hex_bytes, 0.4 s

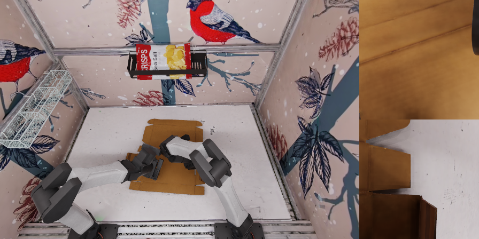R 97 849 409, 71 64 28, 68 -73 -3, 28. L -155 872 392, 26 80 54, 90 -1 -43, 60. Camera 887, -1 76 65, 100 2 0

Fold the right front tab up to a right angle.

81385372AB3B7DF94A1607FA7F9804800800800310
